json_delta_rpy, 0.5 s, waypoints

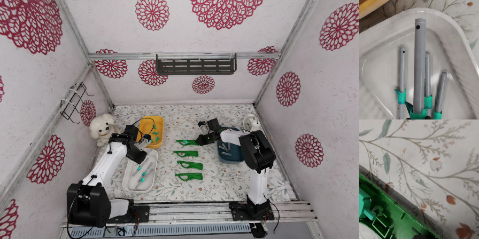R 404 -67 15, 25 60 -76, 42 -77 -47, 0. L 243 253 114, 15 -15 -98, -54 -84 5, 11. Camera -121 56 880, 64 -1 -77, -2 -100 0

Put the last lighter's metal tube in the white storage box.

{"right": {"position": {"x": -0.3, "y": -1.4, "z": -2.9}, "rotation": {"roll": -0.6, "pitch": 0.5, "yaw": -0.2}}, "left": {"position": {"x": -27.0, "y": 32.3, "z": -42.8}, "rotation": {"roll": 2.8, "pitch": 0.0, "yaw": 12.6}, "grip": 0.00}}
